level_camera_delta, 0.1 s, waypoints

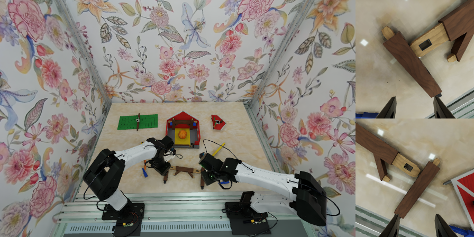R 164 810 282, -17 96 23, 90 6 43, 43. L -79 829 316, 10 99 -11, 75 -14 -64, 43. Camera 872, 1 76 65, 100 -1 0

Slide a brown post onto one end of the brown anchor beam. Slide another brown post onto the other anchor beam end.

R498498504505470505505 L501498510510526486505
